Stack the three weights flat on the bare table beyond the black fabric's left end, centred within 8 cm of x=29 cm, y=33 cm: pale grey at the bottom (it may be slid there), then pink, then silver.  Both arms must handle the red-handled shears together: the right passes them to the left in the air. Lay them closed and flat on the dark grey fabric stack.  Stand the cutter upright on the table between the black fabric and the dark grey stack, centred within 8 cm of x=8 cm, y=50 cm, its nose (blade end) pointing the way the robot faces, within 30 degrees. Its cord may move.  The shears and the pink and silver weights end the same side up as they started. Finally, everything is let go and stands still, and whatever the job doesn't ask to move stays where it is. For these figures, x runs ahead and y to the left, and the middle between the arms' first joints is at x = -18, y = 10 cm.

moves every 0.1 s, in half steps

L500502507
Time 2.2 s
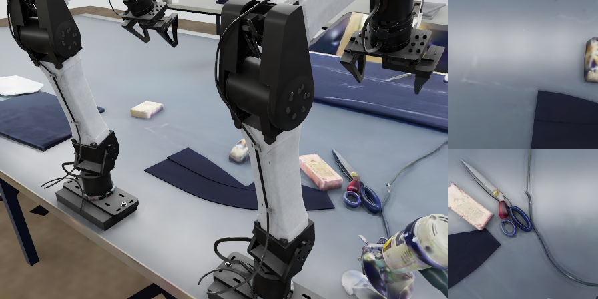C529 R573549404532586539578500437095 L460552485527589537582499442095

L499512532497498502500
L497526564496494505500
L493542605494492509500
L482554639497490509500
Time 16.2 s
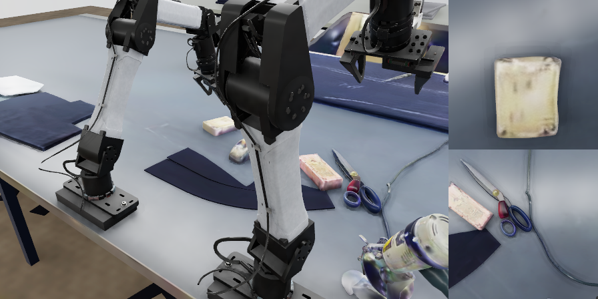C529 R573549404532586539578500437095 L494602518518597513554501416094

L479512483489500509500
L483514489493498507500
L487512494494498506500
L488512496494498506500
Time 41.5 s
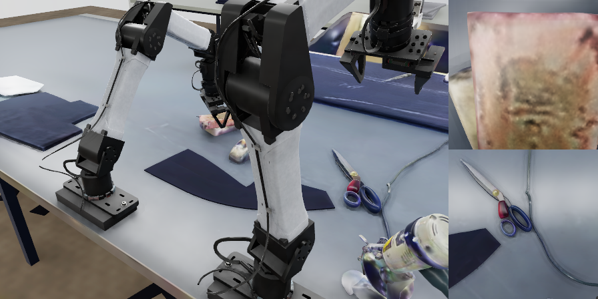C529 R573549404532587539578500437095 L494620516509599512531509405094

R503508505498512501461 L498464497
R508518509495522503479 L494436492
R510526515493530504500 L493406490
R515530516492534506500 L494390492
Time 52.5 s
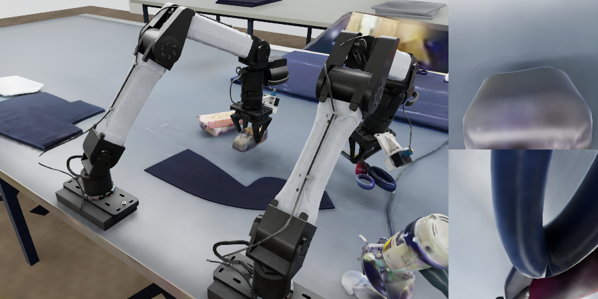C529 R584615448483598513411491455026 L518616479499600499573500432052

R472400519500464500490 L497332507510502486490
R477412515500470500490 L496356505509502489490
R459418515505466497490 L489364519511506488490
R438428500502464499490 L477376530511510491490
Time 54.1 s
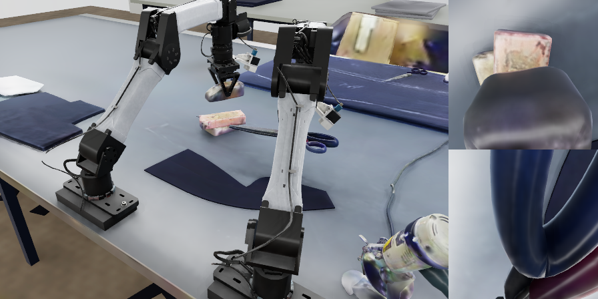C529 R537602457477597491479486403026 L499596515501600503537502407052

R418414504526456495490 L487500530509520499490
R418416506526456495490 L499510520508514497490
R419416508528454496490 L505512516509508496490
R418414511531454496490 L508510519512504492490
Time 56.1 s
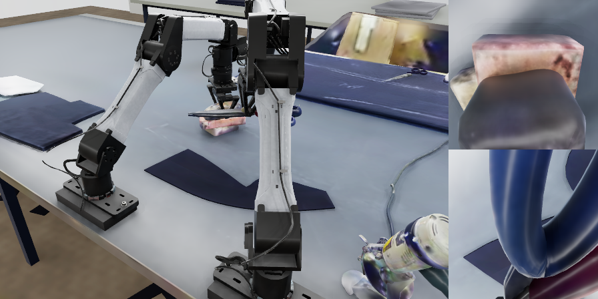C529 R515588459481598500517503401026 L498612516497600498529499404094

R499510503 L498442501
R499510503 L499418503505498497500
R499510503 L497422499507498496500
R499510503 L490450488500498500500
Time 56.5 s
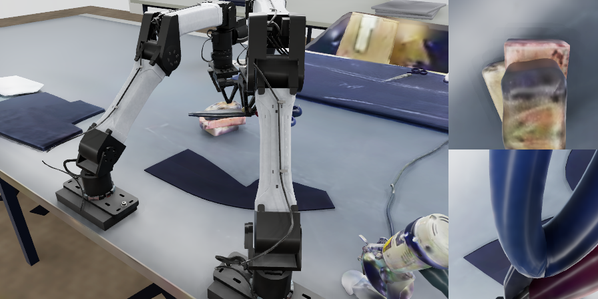C529 R515588459481598500517503401025 L499601519502600505530504405094

R499510503 L488460486500498500500
R499510503 L494456494
R498510501 L495458496504500495500
R500510500 L497462499506500494500
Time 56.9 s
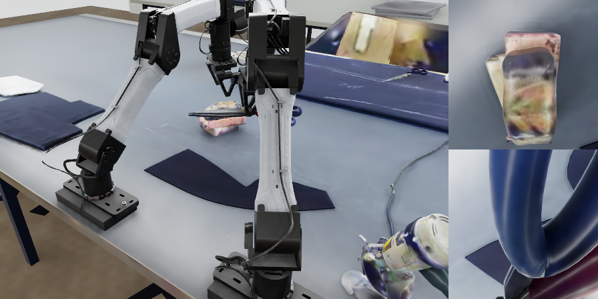C529 R515588460481598500517503401025 L498594517503600506530505405094

R499508498 L495478496
R499508498 L496484498502500499500
R499506498 L496486498502500499500
L498482501
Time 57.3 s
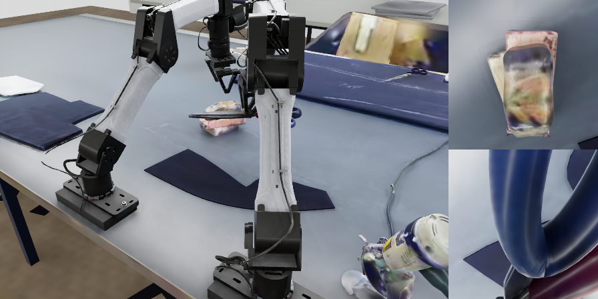C529 R515590460481598499517502401025 L498591517503600507530506405094

L498480501505500497500
L498484501
L498492501
L501498504
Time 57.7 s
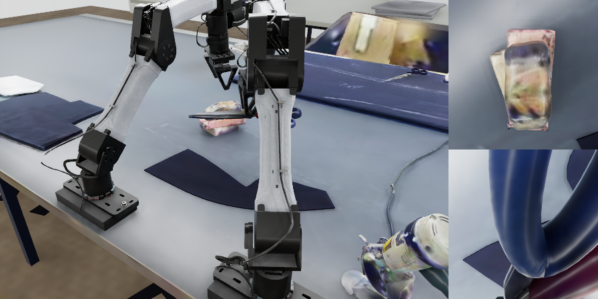C529 R515590460481598499517502401025 L497589516504600509530507405094

L502502506
L502504506
L502504506
L501504504
L501504504
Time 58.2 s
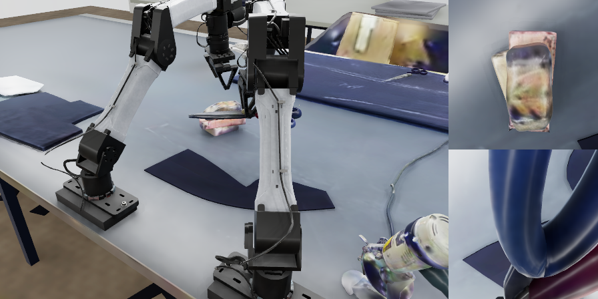C529 R515590460481598499517502401025 L498588516505599509530508405094

L501504502
hold
hold
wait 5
L496500493498500497466
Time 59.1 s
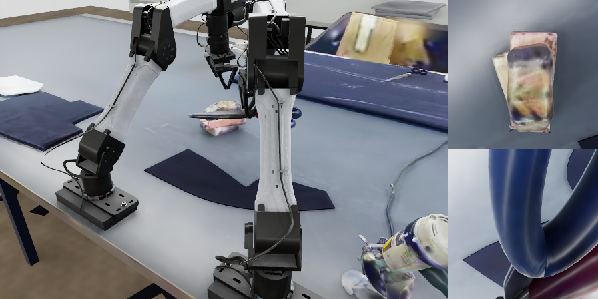C529 R515590460481598499517502401025 L498589517505599510530508405086

L490496485498502494466
L476480463502506484482
L473454448507510471500
L472438451510512465500
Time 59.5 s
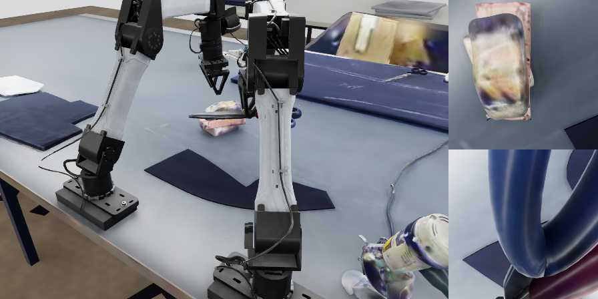C529 R515590460481598499517502401025 L493592509504600504528503404060

L478432459513512458500
L480446458511514459500
L477464451506516462500
L476460446505518461500
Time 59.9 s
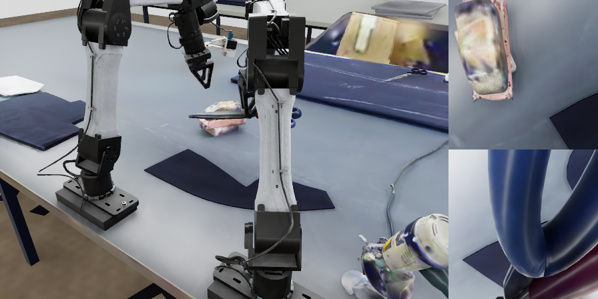C529 R515590460481598499517502401025 L485583498523597508524502403060

L478454445506518458500
L477454443504518459500
L486460432507520460500
L495466424508522458500
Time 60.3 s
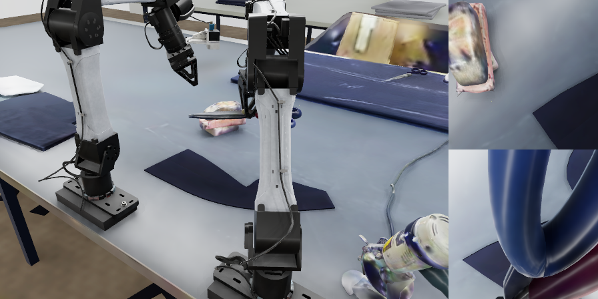C529 R515590460481598499517502401025 L479578488539592508518501402060

L504474426508520461500
L514476426512518461500
L522482428516516458500
L527486425516514458500
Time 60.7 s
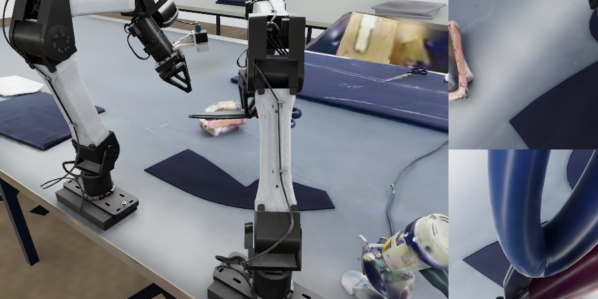C529 R515590460481598499517502401025 L477578475553584510512504401060

L530482430514512460500
L534478439513512462500
L531480449508508466500
L527482458506506470500
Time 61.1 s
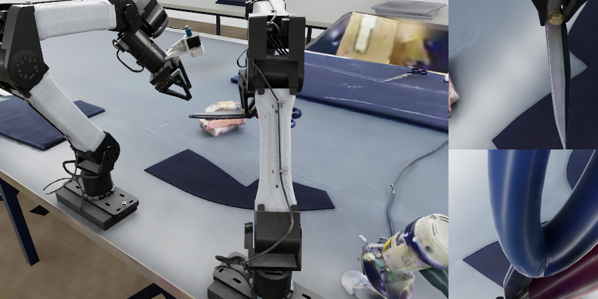C529 R515590460481598499517502401025 L479577464565575513509510401060

L526484466504506473500
L522484478501504480500
L519484482501504483500
L518486483501504483500
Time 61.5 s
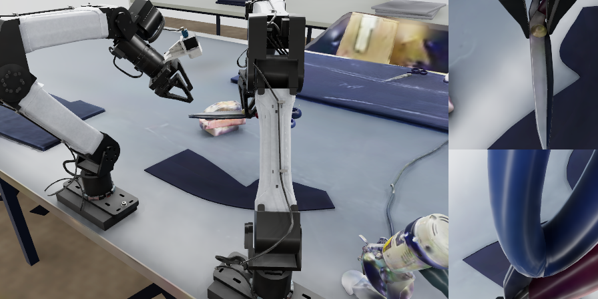C529 R515590460481598499517502401025 L480577460570570514508511401060

L517488479501504483500
L517488479502504484500
L516486480500504486500
L515486483500504486500
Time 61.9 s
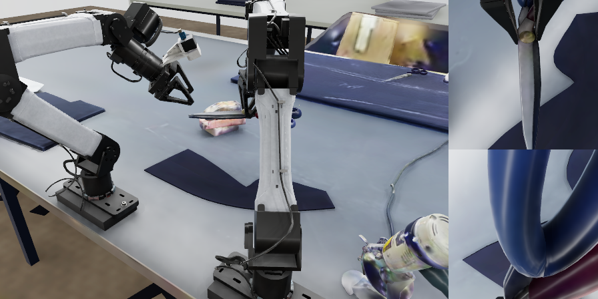C529 R515590460481598499517502401025 L481577457573567514508512401060

L514488488499504488500
L514488493499504488500
L514488496499504491500
L512490497499504491500
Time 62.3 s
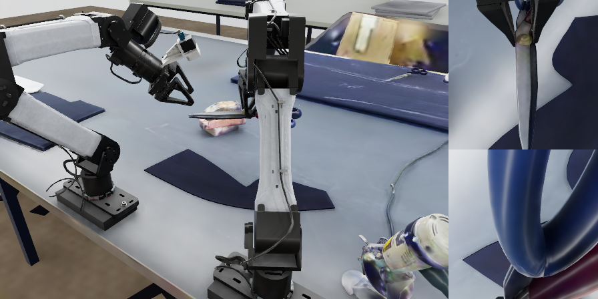C529 R515590460481598499517502401025 L481577456574566514509512401060

L512488497500504493500
L512488497500504493500
L511490498500504493500
L506492498
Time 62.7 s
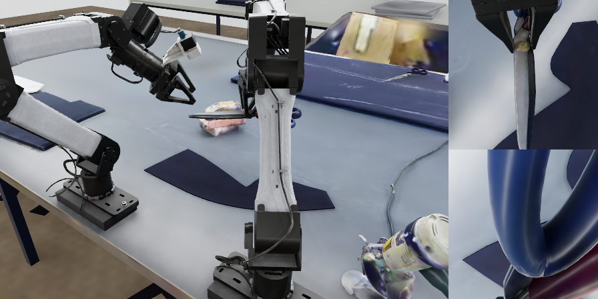C529 R515590460481598499517502401025 L482576455576564513507511401060

L503496501
hold
hold
hold
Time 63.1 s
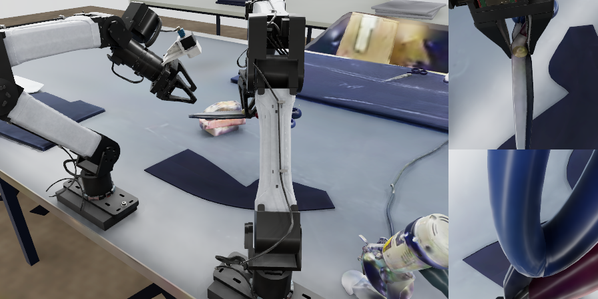C529 R515590460481598499517502401025 L483575455577563512506511401060

hold
L506508501
L514514503501498502500
L535530506500494500500
L553544511501490502500
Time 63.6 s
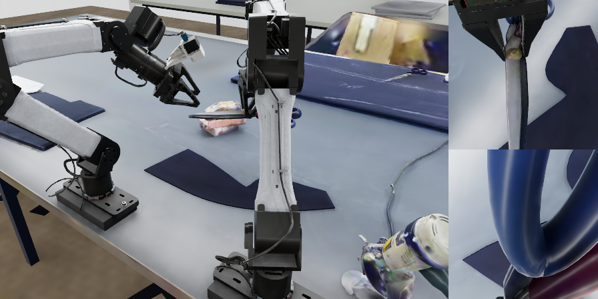C529 R515590460481598499517502401025 L486578453577563510505510401060

L554542517503486501500
L553534530504482499500
L548522536508482497500
L536508533508484494500
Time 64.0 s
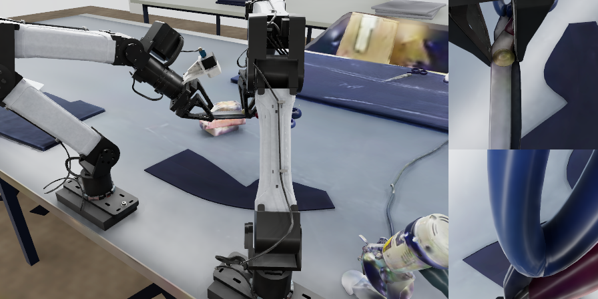C529 R515590460481598499517502401025 L493586453575565510506508400060

L532506530508486494500
L528506527509490496500
L527510523506492498500
L519506518506492498500
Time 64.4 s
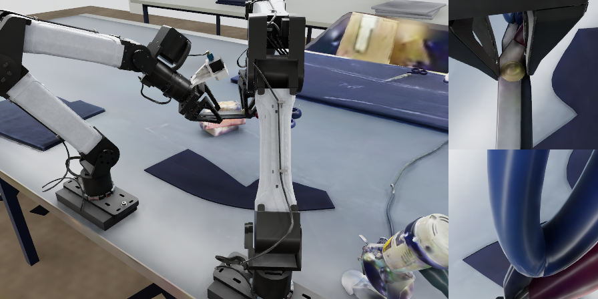C529 R515590460481598499517502401025 L497588456576564513509509401060

L515504516506494498500
L514504514506494498500
L517508515504494499500
L516510513504494499500
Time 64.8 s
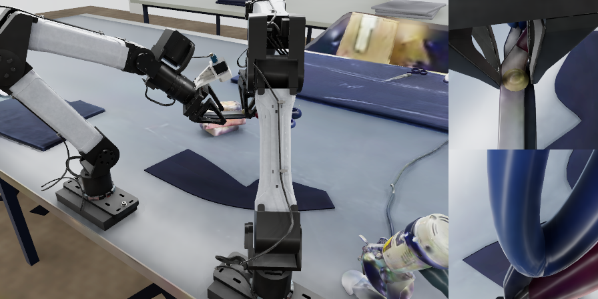C529 R515590460481598499517502401025 L500590456576563513510509401060

L513508513506494501500
L513506513506494501500
L509502513504494499500
L506502513504494499500
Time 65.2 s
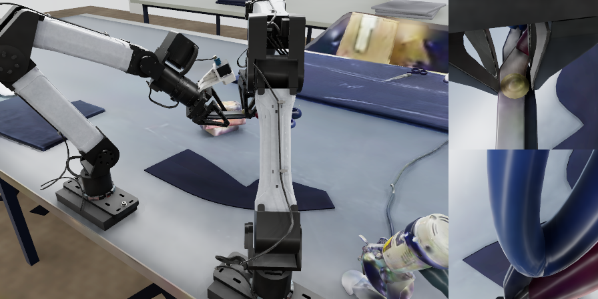C529 R515590460481598499517502401025 L502591457576563514510510401060

L502500511504496499500
L502500511504496502500
L499500510
L501500509
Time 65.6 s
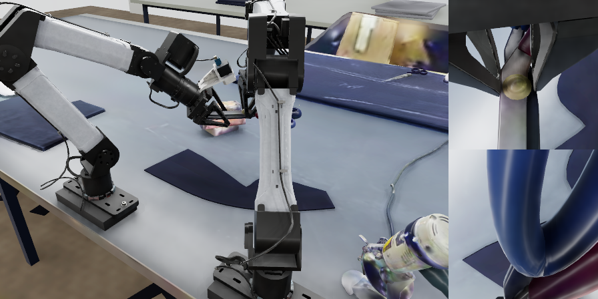C529 R515590460481598499517502401025 L502591457576563514511510401060

L501498509
L502496506
L502496503
L502494503
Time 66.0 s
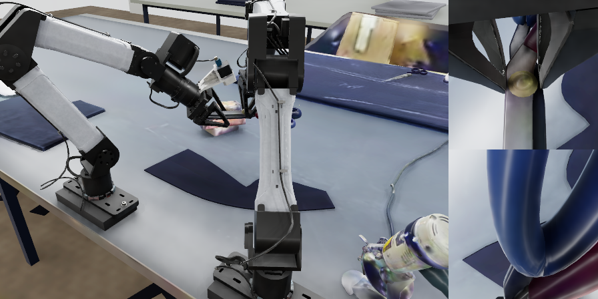C529 R515590460481598499517502401025 L501592458575564516512511401060

L503494501
L503492501
L503492501
L503494501
hold
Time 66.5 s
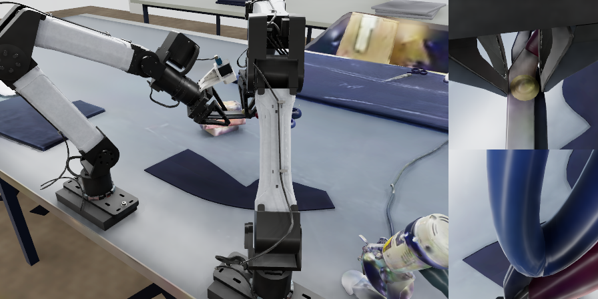C529 R515590460481598499517502401025 L502591458575563517512511401060

hold
hold
L500500500499500498460
L500500500499500498460
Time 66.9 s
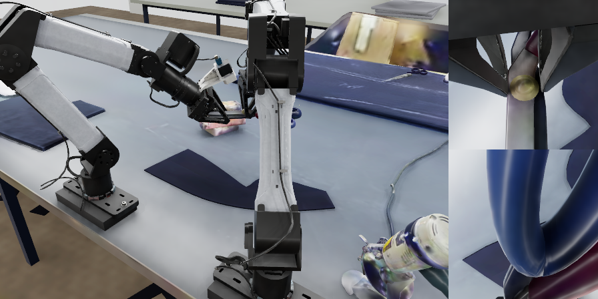C529 R515590460481598499517502401025 L502591458575563517512511401041

L500500500500500500460
L499500498499500498475
L499500498499500498475
L499500498499500498475
R501498502500502500536
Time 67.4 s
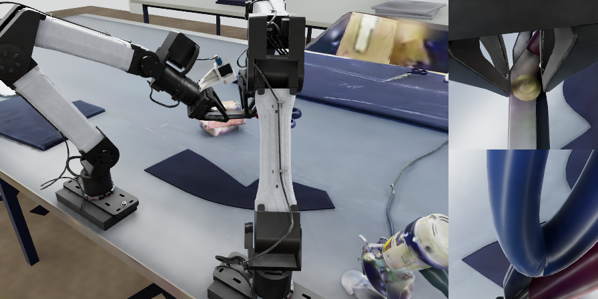C529 R515590460481598499517502401028 L502591458575564517512512401025

R499498503500502500536
R499500503500502500529
R499500503 L508486504503500493490
L514476507507500488490
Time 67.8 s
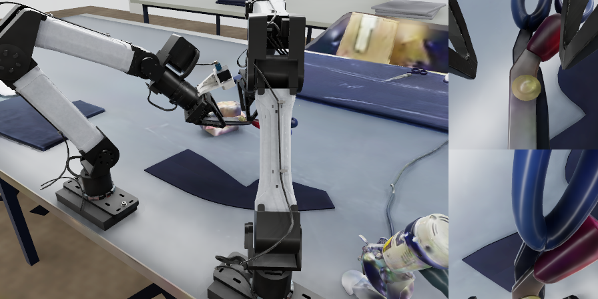C529 R515589460481598499516502401059 L500595457572568515512509401025

L515474509507500488490
R504484502507500500500 L515474509507500488490
R507468503512500499500 L513478508506500491490
R512440504522498500500 L511482505504500492490
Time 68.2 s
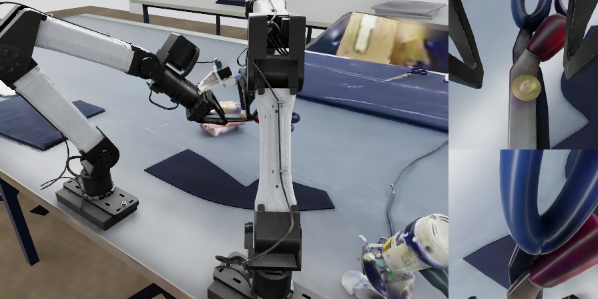C529 R515588460481598500516503401059 L501593458574565516512510401025

R518416505529498500500 L507488503
R521408506533498500500 L503490501
R528410491531494496535 L494492506500498500490
R535420477525490491535 L485492510500494500490
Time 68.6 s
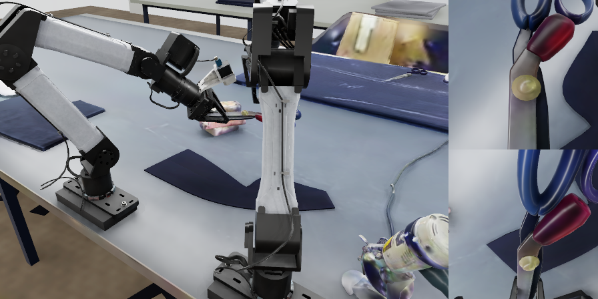C529 R519574459482597516515519403085 L502592458575563517513511401025

R528450481516490492518 L486492507
R537474466507488486500 L467486522497486499490
R547490452500484478500 L448486534494476502490
R557496438498482472500 L433486544489470502490
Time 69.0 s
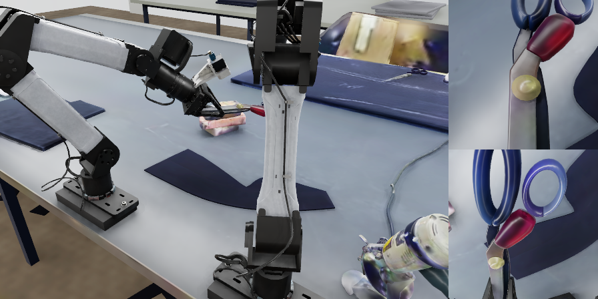C529 R523568454486597519519521404094 L499589462576561522519512402025

R564490434499480469500 L428486543488468503490
R567490431499478469500 L427486541487468502490
R567490434498476468500 L429484537487468502490
R567496434496476469500 L431478536487470499490
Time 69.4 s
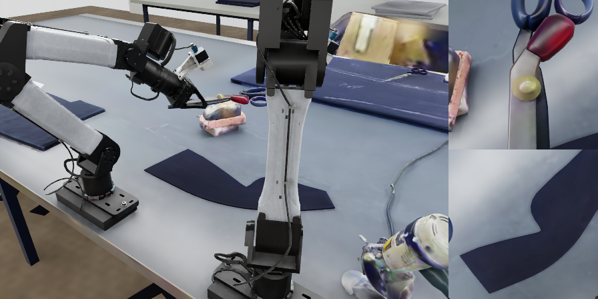C529 R533565441499598518530517406094 L486587472569562536540508409025

R567496434495476470500 L433474537488470496490
R567496434493476471500 L435472536488470496490
R567494434493474471500 L434476534488472496490
R566496433491472472500 L433480532489472495490
